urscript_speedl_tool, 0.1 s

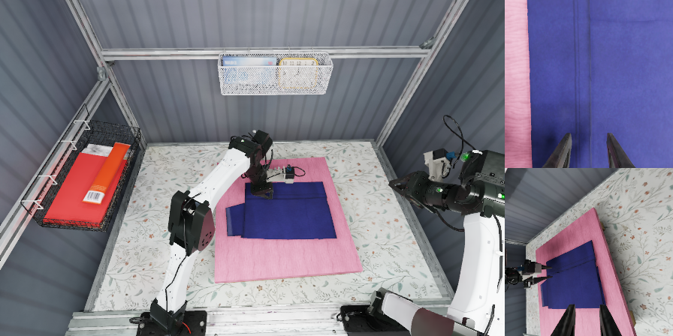R 385 546 381, -34 66 67, 80 58 -16, 23. L 61 729 482, 41 91 -1, 1 -2 -100, 34. Camera 882, 0 78 63, 100 0 0

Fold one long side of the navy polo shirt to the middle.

speedl(in_tool([0.000, 0.000, 0.000, 0.00, 0.00, 0.00]), a=5) # right
rq_move(192) # right
speedl(in_tool([0.002, 0.001, -0.006, 0.00, 0.00, 0.00]), a=5) # left
rq_move(162) # left
